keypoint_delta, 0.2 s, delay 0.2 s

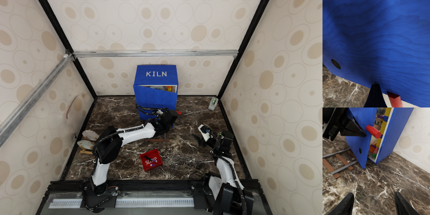R 223 744 427, -56 28 78, 74 -24 62, 60. L 69 725 541, 28 49 83, 40 -84 36, 0. Camera 907, 0 77 64, 100 0 0

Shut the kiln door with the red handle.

R500500500497501497504499503 L508495529483475515485477517
